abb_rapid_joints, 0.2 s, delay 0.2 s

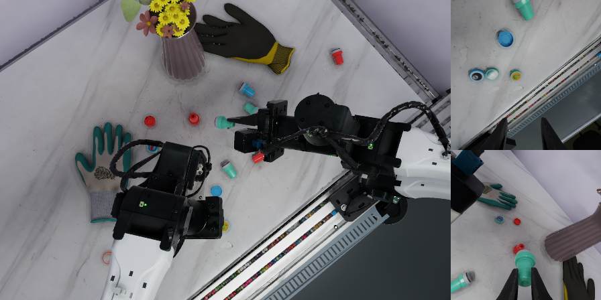R joints 33 54 25 3 -4 -31, 264 -115 167, 72 54 -44, 70 -57 44, 16. L joints -50 100 80 -72 20 -13, 152 29 133, -27 -21 -94, -55 -76 34, 38. Camera 151 -5 773, 14 -11 -98, -61 -79 0
T_ROB_R: MoveAbsJ [32.6,54.3,24.6,3.5,-4.4,-31.2], vmax, fine, tool0;
T_ROB_R: g_MoveTo 16.2;
T_ROB_L: MoveAbsJ [-49.7,100.2,80.0,-71.6,20.4,-13.2], vmax, fine, tool0;
T_ROB_L: g_MoveTo 38.3;

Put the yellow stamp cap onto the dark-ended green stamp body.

T_ROB_R: MoveAbsJ [17.6,60.5,22.0,18.2,-38.7,-13.2], vmax, fine, tool0;
T_ROB_R: g_MoveTo 1.3;
T_ROB_L: MoveAbsJ [-65.7,101.0,64.8,-48.5,-0.3,-0.1], vmax, fine, tool0;
T_ROB_L: g_MoveTo 39.0;
